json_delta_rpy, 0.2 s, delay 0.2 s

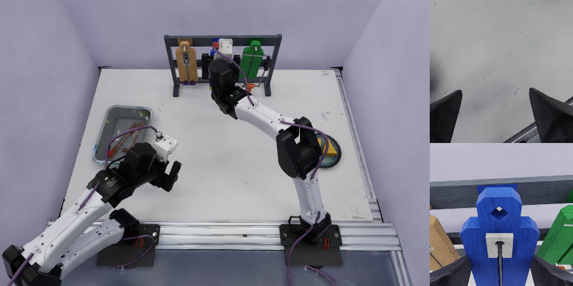R 547 -3 230, 99 -2 -15, -2 -100 -3, 72. L 181 178 137, 59 -38 -71, -54 -84 0, 85. Camera -148 8 966, 46 1 -89, 0 -100 -1

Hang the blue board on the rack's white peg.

{"right": {"position": {"x": 0.2, "y": 0.1, "z": 0.4}, "rotation": {"roll": 0.1, "pitch": -0.1, "yaw": 0.0}, "grip": 0.36}, "left": {"grip": 1.00}}
